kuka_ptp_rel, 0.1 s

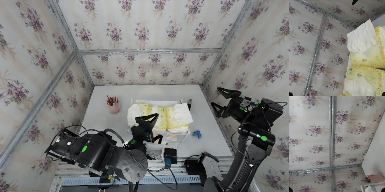R joints -34 47 79 -50 -52 76, 224 -295 439, 93 33 -18, -17 -5 -98, 93. L joints -110 76 111 -65 -62 36, 49 15 488, 70 -68 -22, -45 -17 -88, 92. Camera -131 69 876, 64 -2 -77, -2 -100 1

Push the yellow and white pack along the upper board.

R: GRIP(93.4)
L: PTP_REL {A1 -0.09, A2 0.04, A3 0.13, A4 -0.19, A5 -0.11, A6 -0.13}
L: GRIP(93.0)
